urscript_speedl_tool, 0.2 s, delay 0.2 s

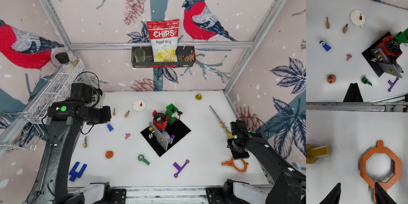R 465 733 249, 37 93 6, 4 5 -100, 53. L -213 499 336, 21 84 50, 97 -25 1, 0. Camera 798, -1 76 65, 100 1 0

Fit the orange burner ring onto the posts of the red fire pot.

speedl(in_tool([0.000, 0.005, 0.002, 0.00, 0.00, 0.00]), a=5) # right
rq_move(105) # right
speedl(in_tool([0.000, 0.000, 0.000, 0.00, 0.00, 0.00]), a=5) # left
rq_move(255) # left
